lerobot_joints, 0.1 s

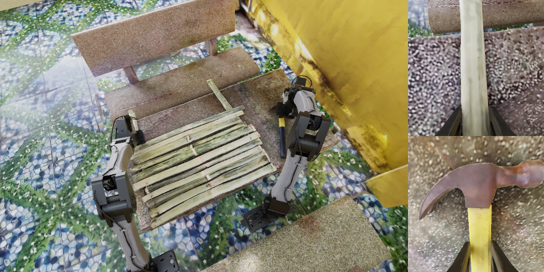R joints -40 128 104 -54 1 -9, 368 -566 31, 14 -12 -98, -53 -85 3, 25. L joints -11 134 101 -22 2 -6, 566 149 13, 54 -13 -83, -13 -99 6, 33. Camera 17 31 927, 41 -18 -89, -41 -91 0
{"right_j1.pos": -39.7, "right_j2.pos": 128.4, "right_j3.pos": 104.1, "right_j4.pos": -54.4, "right_j5.pos": 0.7, "right_j6.pos": -8.7, "right_grip.pos": 28, "left_j1.pos": -10.8, "left_j2.pos": 133.9, "left_j3.pos": 100.7, "left_j4.pos": -22.1, "left_j5.pos": 1.7, "left_j6.pos": -5.5, "left_grip.pos": 36}

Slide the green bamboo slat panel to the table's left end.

{"right_j1.pos": -40.3, "right_j2.pos": 129.7, "right_j3.pos": 102.0, "right_j4.pos": -47.0, "right_j5.pos": -1.7, "right_j6.pos": -9.4, "right_grip.pos": 0, "left_j1.pos": -2.3, "left_j2.pos": 131.4, "left_j3.pos": 97.0, "left_j4.pos": -24.2, "left_j5.pos": 3.7, "left_j6.pos": 4.5, "left_grip.pos": 0}
